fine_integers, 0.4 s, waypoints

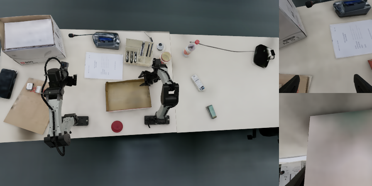R 299 -177 52, -19 67 -72, -98 -13 14, 65. L 296 312 225, 63 -10 -77, -17 -99 0, 94. Camera 9 8 1331, 15 -14 -98, -1 -99 14
29882,-17710,5209,-19047,17691,9026,6504,29583,31195,22504,28996,-2478,10370,9384

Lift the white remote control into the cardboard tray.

29992,-18208,7525,-19054,17860,8845,6632,29584,31196,22499,29001,-2475,10374,9392
